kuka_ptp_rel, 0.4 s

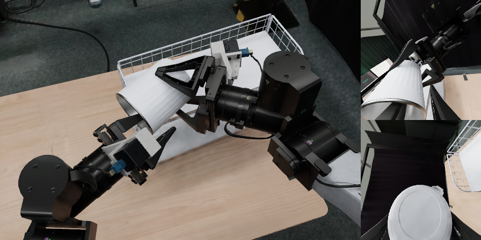R joints 15 71 62 2 -37 82, 353 -27 368, 61 79 -10, -1 -11 -99, 83. L joints -18 68 47 27 46 27, 304 1 355, 43 -90 8, -75 -41 -52, 42. Camera 54 43 785, 49 -15 -86, -29 -96 0

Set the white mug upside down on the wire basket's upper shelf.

R: PTP_REL {A1 0.00, A2 0.08, A3 0.05, A4 -0.14, A5 0.06, A6 -0.48}
R: GRIP(41.9)
L: PTP_REL {A1 4.90, A2 -4.25, A3 -3.30, A4 -0.46, A5 4.93, A6 -0.97}
L: GRIP(42.2)
